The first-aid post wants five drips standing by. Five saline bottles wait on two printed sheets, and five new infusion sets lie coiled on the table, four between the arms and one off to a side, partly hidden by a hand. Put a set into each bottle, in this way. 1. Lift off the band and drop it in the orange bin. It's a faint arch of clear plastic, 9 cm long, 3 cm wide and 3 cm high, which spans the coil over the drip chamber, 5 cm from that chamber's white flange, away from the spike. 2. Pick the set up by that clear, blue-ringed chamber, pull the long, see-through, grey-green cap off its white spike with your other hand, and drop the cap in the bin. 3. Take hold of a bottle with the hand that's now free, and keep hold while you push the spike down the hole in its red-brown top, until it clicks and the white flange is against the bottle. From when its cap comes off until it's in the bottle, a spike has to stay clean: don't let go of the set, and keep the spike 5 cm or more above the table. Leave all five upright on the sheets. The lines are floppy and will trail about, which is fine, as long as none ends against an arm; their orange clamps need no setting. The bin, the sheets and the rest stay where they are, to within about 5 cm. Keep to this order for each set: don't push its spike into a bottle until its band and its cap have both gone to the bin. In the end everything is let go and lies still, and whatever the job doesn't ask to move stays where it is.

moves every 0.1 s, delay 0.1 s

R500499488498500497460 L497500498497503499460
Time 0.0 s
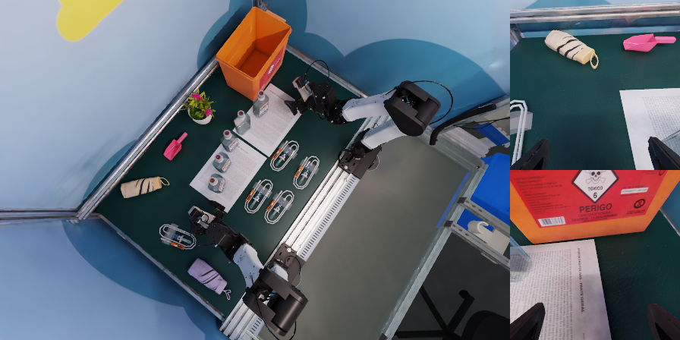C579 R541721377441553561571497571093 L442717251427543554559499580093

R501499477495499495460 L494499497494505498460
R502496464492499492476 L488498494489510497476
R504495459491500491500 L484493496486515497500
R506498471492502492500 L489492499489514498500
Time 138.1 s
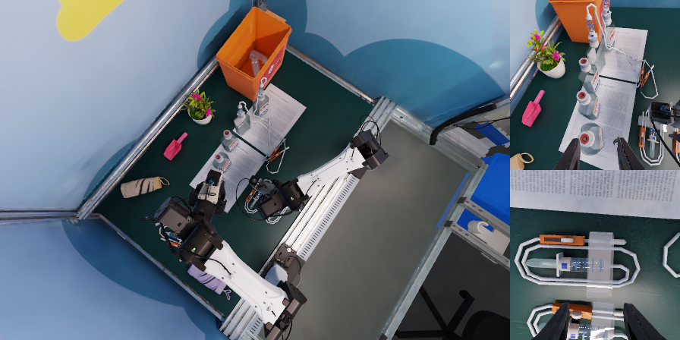C579 R513723267475596513554503584048 L470667274517563576595511470036

R504512501498501492500 L488505499496503506500
R505511501499501493500 L488506501497502505500
R504508501500501494500 L489505504499502504500
R504505501500500495500 L490505506500502504500
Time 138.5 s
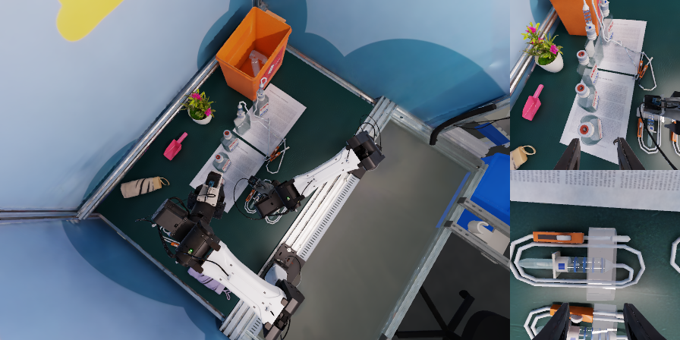C579 R513725266479597511555502583048 L469667271517566573594511468036

R504503501500500496500 L490504507501502504500
R504503502501500496500 L489504508501502504500
R504503502501500496500 L489503509502501504500
R503503502501500497500 L490503508502501504500
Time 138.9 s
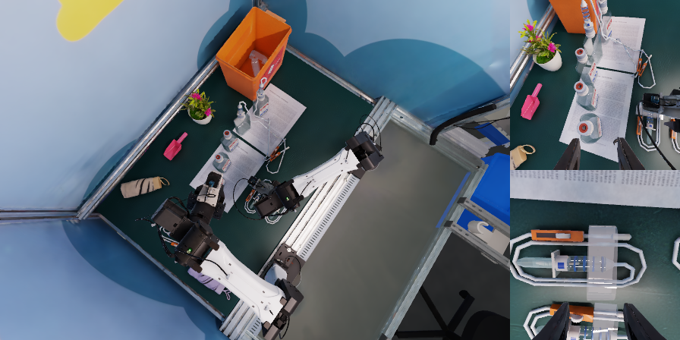C579 R513726266481597511555502583048 L469668271517567572594511467036

R503502502 L493500506502500504500
R502501502 L496499504502500503500
L498500503
hold
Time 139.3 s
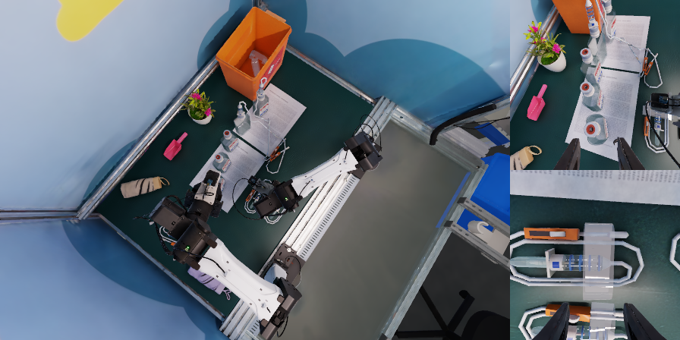C579 R514726266483598512555500583048 L467668273515567573593515467036

hold
L501502499
L502503499
L502503499
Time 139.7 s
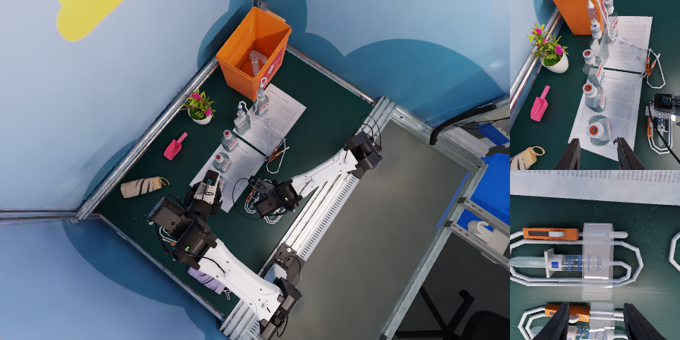C579 R514726266483598512555500583048 L466668273514566574593516467036

L502503499
hold
hold
hold
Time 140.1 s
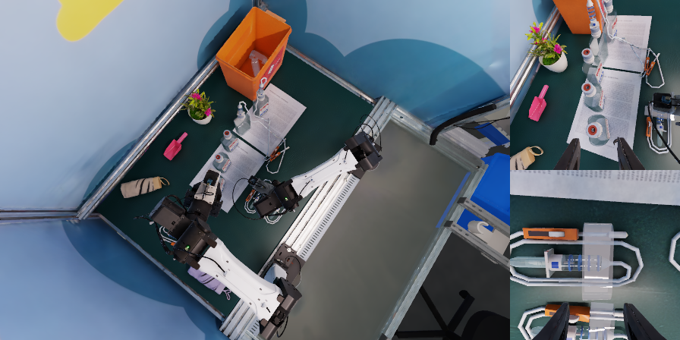C579 R514726266483598512555500583048 L466669273515567573593515467036

hold
R498509501
R496517502
R495523503500501500500
R497527504
R498521503
R498515502
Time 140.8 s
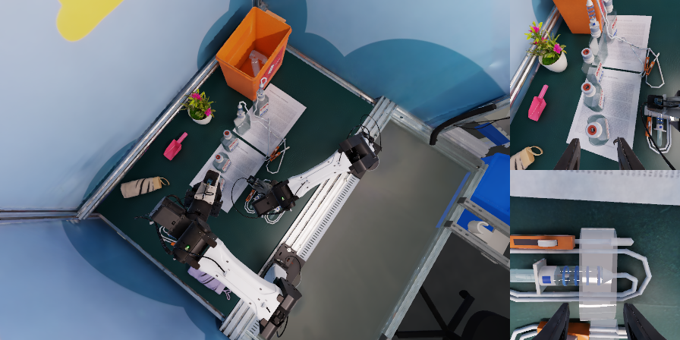C579 R513732267484598512556499583048 L466669273515567573593515467036

R498508500499500501473
R499505500499500501473
R500505501500500500485
R502505501
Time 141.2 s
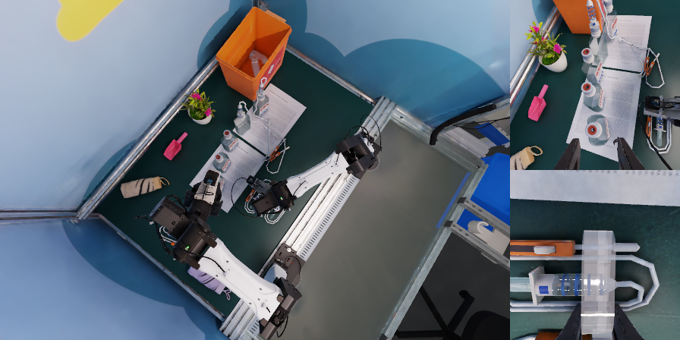C579 R512734267483598512557500582023 L466669273515567573593515467036

R502505501
R502505501
R502493501
R502481501
R503466505
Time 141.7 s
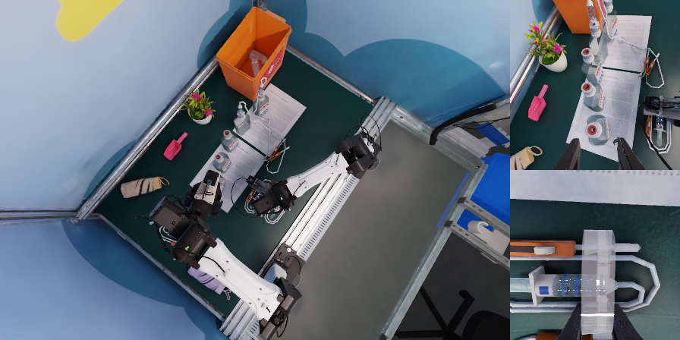C579 R512734267483598512557500582022 L466669273515567573593515467036

R502453509501500501500
R502443511
R502449510500499503500
R503448517501499505500
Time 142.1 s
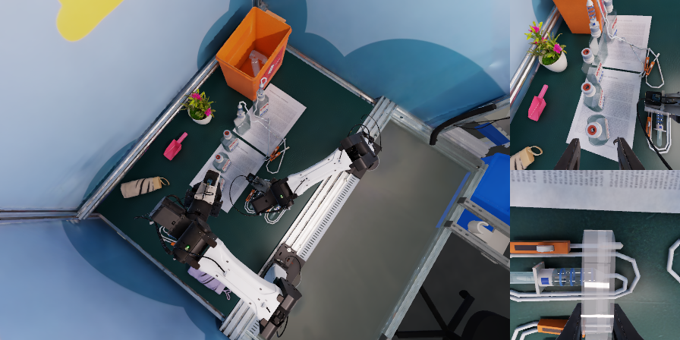C579 R513727269485598513557498582022 L466669273515567573593515467036

R505452525502499506500
R506451534504499507500
R506459529504499506500
R506460530505499506500
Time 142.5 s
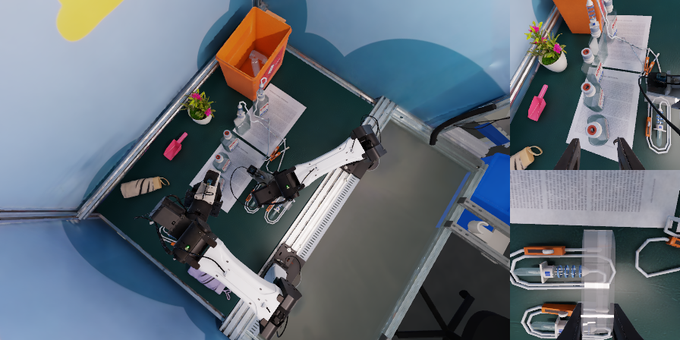C579 R513716276481597513558500582022 L466669273515567573593515467036

R507462531505499506500
R509460537505499506500
R507463530504499506500
R507461530505498507500 L504504500497501501492
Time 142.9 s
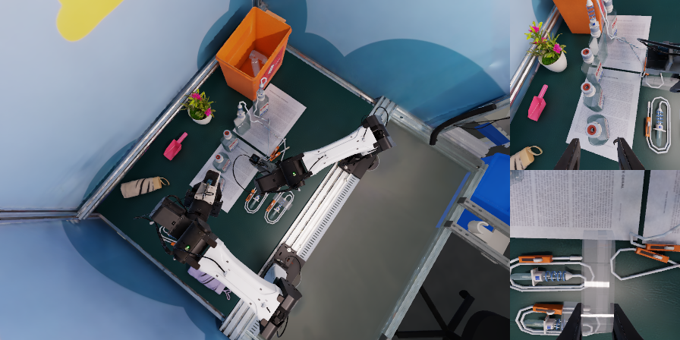C579 R514709285478596516558500581022 L466669273515567573593515467036

R508462531505498507500 L508509500495501501492
R509460537506498507500 L511514499493501502500
R507464530505499506500 L509512500494501502500
R507462530505499507500 L512517499492501504500
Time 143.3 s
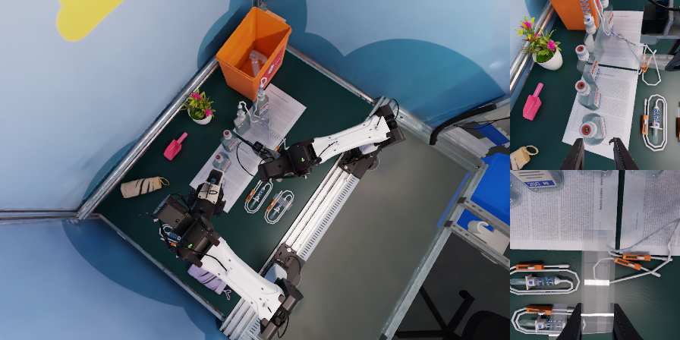C579 R515701294473594519558500581022 L469671273516569570593514466029

R508463530505498506500 L515523499489501505500
R508459536506499507500 L521529499486502506500
R508463530505499507500 L512521501490501506500
R507463529505498507500 L509521501490500507500
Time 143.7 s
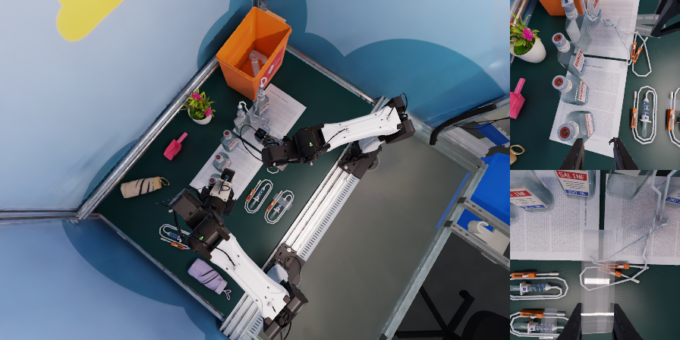C579 R516693303470593522559500581022 L476678272517577561591511461029

R506462531505498507500 L509524500489500508500
R506459537506499508500 L515528501487501508500
R505462529505499508500 L510520502490501507500
R503459529505498509500 L508520501490500508500
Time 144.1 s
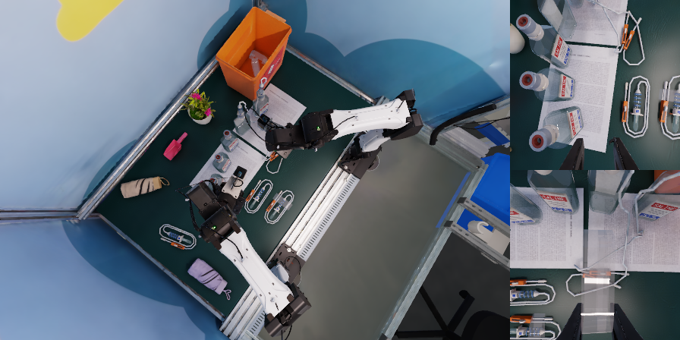C579 R518688313468591525559498581022 L483686271516585551590509457029

R502459531505497510500 L509522501489500508500
R501457538506498510500 L515529501487500508500
R502461528505498509500 L509522501490500507500
R498460527505497510500 L508522501490499507500
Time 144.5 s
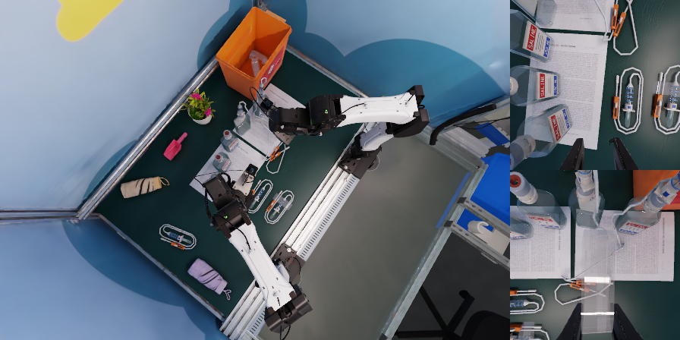C579 R518681324465589529560497580022 L489693271513591540588508453029

R498462529505497510500 L508524502489499508500
R498460538505498511500 L515530502487501508500
R497463528504498511500 L510525503489500506500
R493462526504497513500 L508528502489499506500
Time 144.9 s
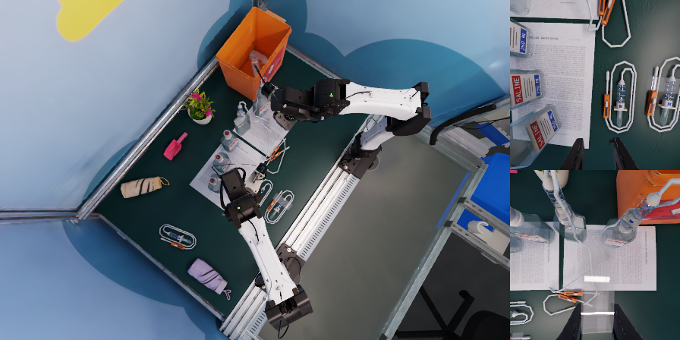C579 R518676335463587533561496579022 L495699270509595529586508450029

R491463527505496513500 L509530502488499507500
R489461535505496514500 L516535501485500507500
R490464528505497513500 L511528502488500506500
R486466527505496513500 L508529502488499507500
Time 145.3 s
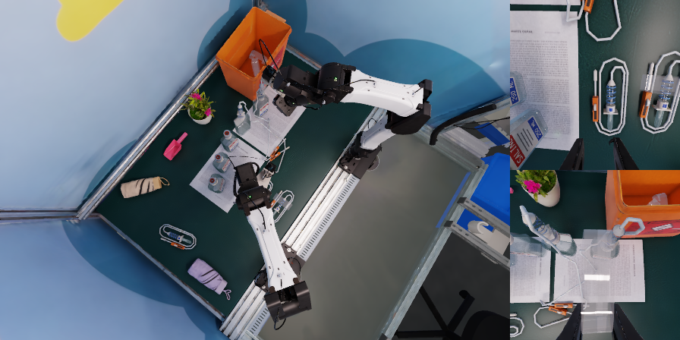C579 R518672346459584535561496579022 L501707270505598518585505447029

R483470528505496512500 L508530500487499507500
R480470536505496513500 L512536500485501508500
R483475529505497511500 L509530500488501506500
R480479527505496510500 L502531499488500506500
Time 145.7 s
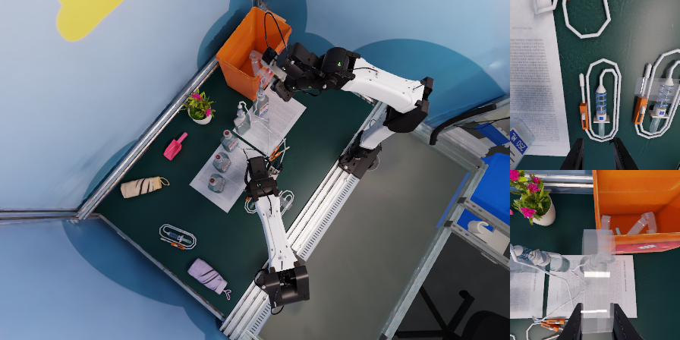C579 R515668357454580538561498579022 L506715270501600506583503445029

R477479529505496511500 L498533500488500507500
R474478537506497512500 L498540500485501508500
R479479530506498511500 L499533501488502507500
R477479528506497511500 L496519502493501505500
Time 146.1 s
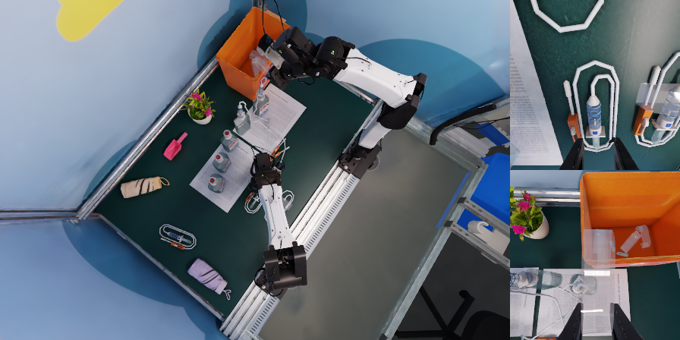C579 R511668367451578540561498579022 L507724269497600493583499444029

R475477529506496512500 L494506504498500504500
R472477538507497513500 L495502505500500503500
R478479531506498511500 L496502505500500503500
R477479529507497511500 L496502505
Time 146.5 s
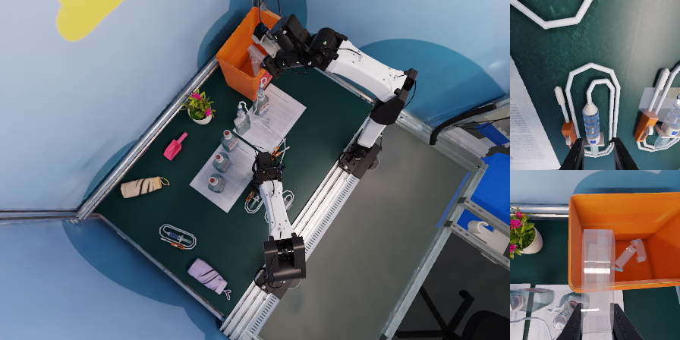C579 R507668378448574542561499579022 L507727269495599490583498444029

R475477530507496512500 L496502504
R473476535508497513500 L497502504
R477477530507498511500 L498502504
R479479525506497510500 L499502503
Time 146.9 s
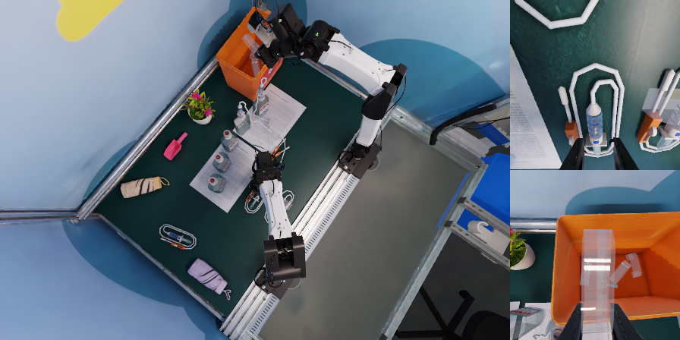C579 R502668388445571544561499579022 L507727270494599490583500444029

R480477520506497510500
R482476519506497510500
R485477518506498509500
R486478514505498509500
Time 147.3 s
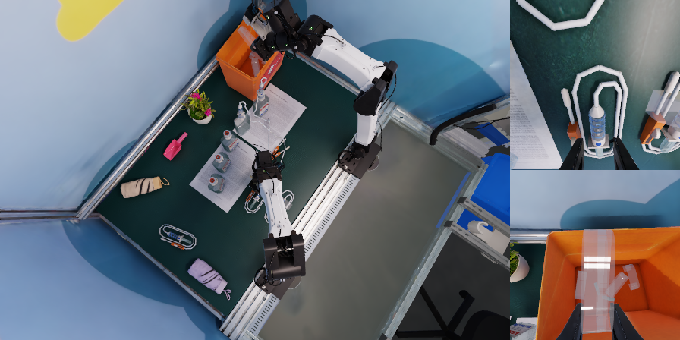C579 R498669395442568545561499579022 L506728270493599490583500444029

R487478511505498508500
R488478510505498508500
R488478510505498508500
R489479510505498508500
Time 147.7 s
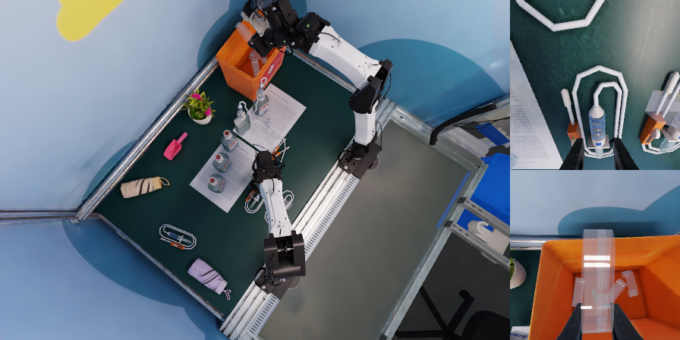C579 R496669399441566546561499579022 L506728270493599490583500444029

R489479510505498508500
R490479507505498507500
R491478505504498507500
R492478502504498507500
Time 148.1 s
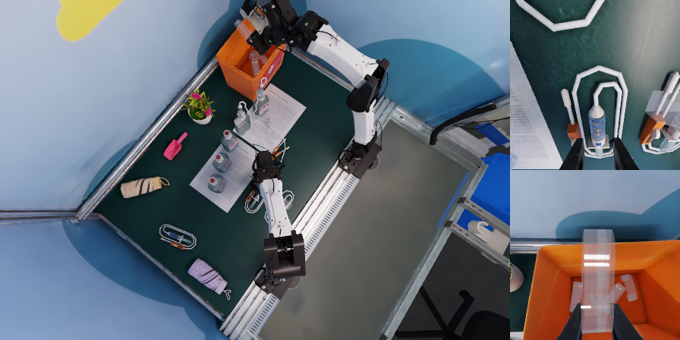C579 R495669401440565547561499579022 L506728270493599490583500444029

R494479501504498506500
R494480501504499506500
R495480501504499506500
R495481501504499506500
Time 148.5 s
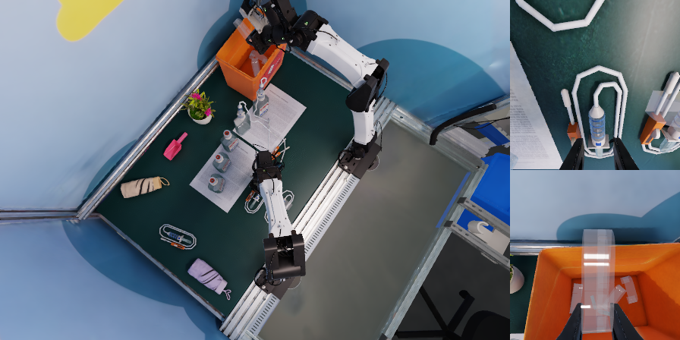C579 R494668401439564547561499580022 L506728270493599490583500444029

R496484500503499505500
R498487499502499503500
R500489499
R501492499
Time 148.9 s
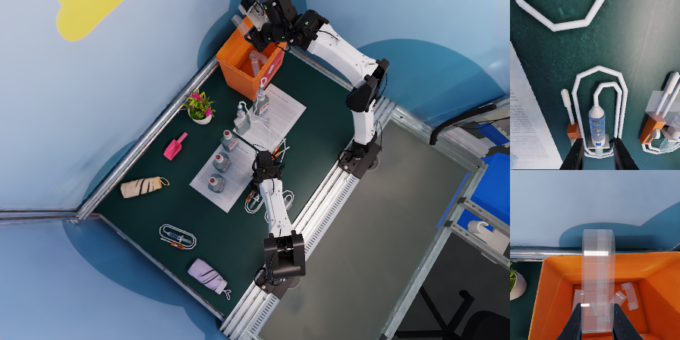C579 R493665402436561548560500580022 L506728270493599490583500444029

R502499499
R502502499
R502502499
R502502499
R502502499
R502502499
R502502499
R502502499
R502502499
R502501499
